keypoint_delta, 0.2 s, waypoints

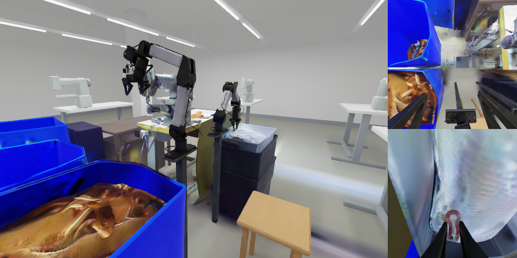R 396 413 1593, 4 100 -8, 89 -8 -46, 23. L -329 50 972, -41 88 26, 55 0 84, 92. Camera 369, 0 26 97, 100 0 0

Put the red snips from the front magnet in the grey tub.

R501520490515497469474500490 L500500500
